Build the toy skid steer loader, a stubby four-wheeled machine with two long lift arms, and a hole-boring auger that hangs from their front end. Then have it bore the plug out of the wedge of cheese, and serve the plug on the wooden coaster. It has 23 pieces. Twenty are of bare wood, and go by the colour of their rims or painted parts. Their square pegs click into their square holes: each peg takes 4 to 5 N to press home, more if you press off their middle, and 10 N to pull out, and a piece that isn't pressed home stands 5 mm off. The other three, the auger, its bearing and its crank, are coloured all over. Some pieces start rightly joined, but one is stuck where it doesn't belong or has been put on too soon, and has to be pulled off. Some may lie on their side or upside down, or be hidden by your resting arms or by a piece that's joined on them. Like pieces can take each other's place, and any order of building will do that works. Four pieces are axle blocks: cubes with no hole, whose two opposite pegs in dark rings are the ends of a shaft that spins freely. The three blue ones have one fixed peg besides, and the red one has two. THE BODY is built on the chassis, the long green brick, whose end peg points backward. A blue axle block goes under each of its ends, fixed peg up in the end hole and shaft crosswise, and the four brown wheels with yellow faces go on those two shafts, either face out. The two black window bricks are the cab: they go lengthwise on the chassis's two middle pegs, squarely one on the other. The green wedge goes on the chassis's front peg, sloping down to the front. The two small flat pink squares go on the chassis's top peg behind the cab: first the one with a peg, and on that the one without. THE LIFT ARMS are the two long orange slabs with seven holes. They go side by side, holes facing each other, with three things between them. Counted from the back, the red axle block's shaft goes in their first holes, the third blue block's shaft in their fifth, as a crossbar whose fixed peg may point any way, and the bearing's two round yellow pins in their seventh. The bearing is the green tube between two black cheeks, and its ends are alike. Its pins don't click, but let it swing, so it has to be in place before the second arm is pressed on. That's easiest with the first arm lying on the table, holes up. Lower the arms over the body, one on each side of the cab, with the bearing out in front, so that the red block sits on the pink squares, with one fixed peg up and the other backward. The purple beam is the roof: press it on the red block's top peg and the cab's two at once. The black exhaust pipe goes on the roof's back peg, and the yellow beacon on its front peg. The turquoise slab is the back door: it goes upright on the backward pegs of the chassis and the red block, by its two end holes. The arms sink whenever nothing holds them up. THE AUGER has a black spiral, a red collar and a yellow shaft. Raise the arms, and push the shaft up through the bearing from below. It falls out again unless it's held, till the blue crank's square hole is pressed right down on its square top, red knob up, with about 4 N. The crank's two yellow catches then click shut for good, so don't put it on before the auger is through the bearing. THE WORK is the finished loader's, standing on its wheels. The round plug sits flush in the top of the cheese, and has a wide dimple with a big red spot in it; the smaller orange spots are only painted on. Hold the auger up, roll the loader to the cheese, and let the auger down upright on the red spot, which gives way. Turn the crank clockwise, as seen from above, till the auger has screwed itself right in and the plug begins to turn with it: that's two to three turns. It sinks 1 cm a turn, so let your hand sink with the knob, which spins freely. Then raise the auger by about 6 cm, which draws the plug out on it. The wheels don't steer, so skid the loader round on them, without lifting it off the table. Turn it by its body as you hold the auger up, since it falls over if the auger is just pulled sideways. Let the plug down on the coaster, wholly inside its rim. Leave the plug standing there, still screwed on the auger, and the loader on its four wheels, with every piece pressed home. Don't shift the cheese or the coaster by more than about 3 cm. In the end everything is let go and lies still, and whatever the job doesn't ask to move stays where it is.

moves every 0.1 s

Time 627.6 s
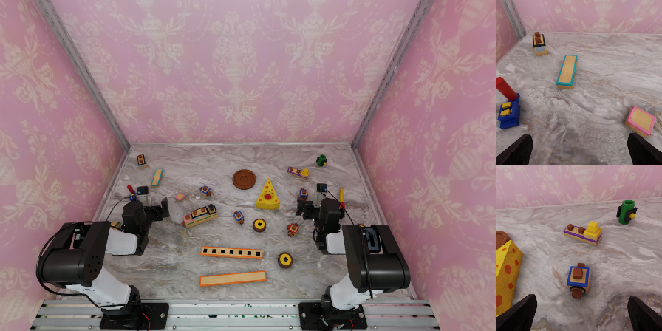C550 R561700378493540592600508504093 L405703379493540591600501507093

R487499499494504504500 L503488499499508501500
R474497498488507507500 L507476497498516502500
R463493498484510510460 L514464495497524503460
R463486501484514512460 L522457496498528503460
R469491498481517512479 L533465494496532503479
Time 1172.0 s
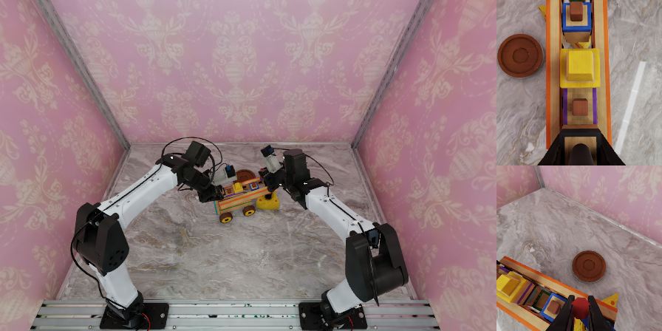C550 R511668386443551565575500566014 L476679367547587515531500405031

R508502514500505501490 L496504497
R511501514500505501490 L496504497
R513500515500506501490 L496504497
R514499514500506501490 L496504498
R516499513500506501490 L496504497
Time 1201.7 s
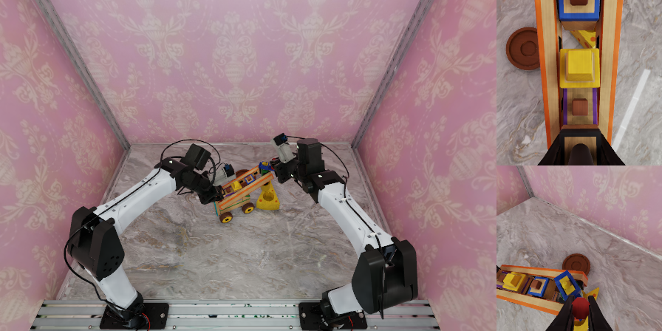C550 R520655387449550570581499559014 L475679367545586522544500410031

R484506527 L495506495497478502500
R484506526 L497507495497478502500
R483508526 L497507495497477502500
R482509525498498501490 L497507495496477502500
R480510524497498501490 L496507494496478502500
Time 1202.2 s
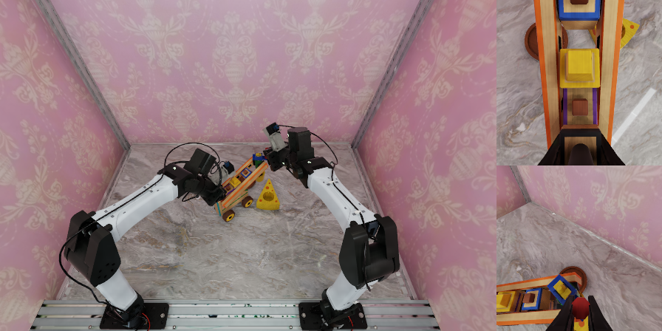C550 R515654398449549571580498559014 L476679368538586534566501425031

R478514523497497501490 L494507492495478502500
R477517523497497500490 L494507492495478502500
R478522520496497500490 L493507491495479502500
R479524517496497500490 L493507490495481502500
R482525513495497500490 L493507490495484502500
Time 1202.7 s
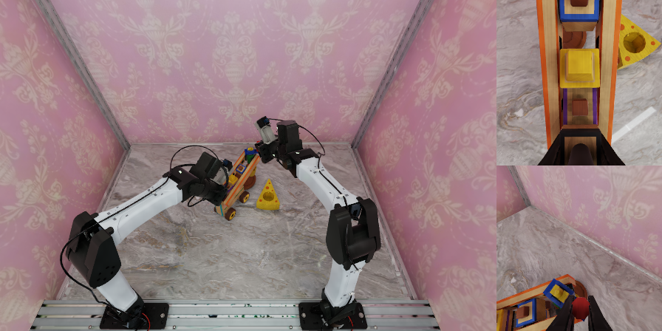C550 R508656408447548570579498561014 L476679369528586542582500443031

R487522507495498499490 L493507490495489502500
R488520504496498499490 L493507490495490502500
R489519503496498499490 L494507490495490502500
R490519504496498499490 L494507489495490502500
R491521505496498499490 L494507490495490502500
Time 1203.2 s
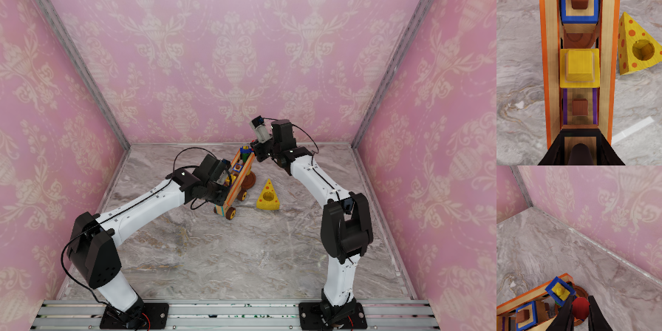C550 R504657411445547569578498563014 L476679369523586546589500454031

R494521503495499499490 L494507490495492502500
R494521503495499499490 L494507491495495502500
R493521503495499499490 L494507491495497502500
R494520503496499498490 L495507491495498502500
R495520501496499498490 L495507491495499502500
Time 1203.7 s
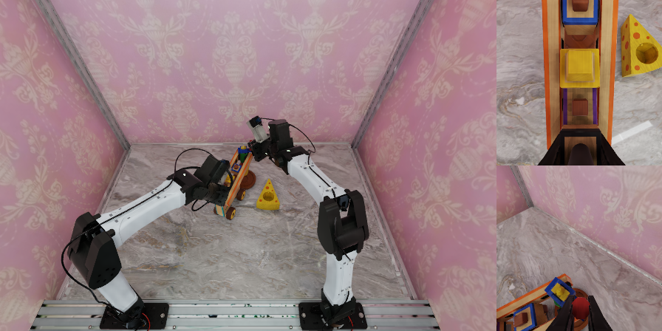C550 R502659413445547569578499563014 L476679368521586547591500458031

R496519501496499498490 L495507491495499502500
R497518500496499498490 L495507491495500502500
R497518500496499498490 L496507491495500502500
R498518499496499498490 L496507491495500502500
R498518499496499498490 L496507491495500502500
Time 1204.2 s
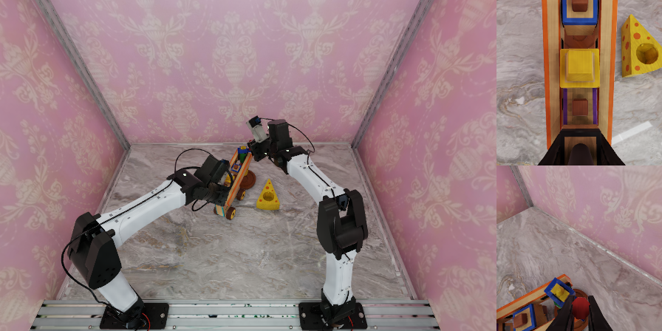C550 R501659413445547569577499563014 L476679368521586547591500459031

R498518499496499498490 L496507491495500502500
R498517499496499498490 L496507491495500502500
R498513498496499499490 L496507491495500502500
R499508497497499499490 L496507491495501502500
R499504496 L496507491495501502500
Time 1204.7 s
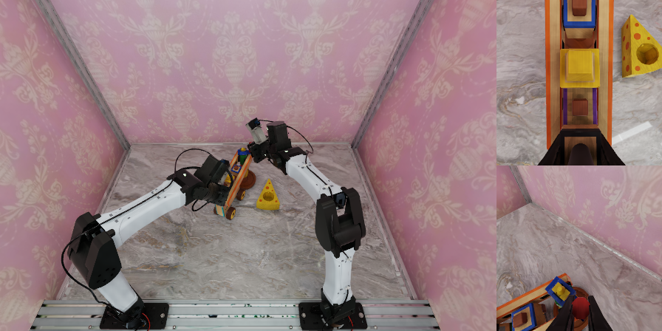C550 R501663414445549568578500563014 L476679368521586547591500459031

R499503496 L496507491495501502500
R499503496 L496507491495501502500
R499502497 L497507490495501502500
R499501497 L497507490495501502500
R499500498 L497507491495501502500
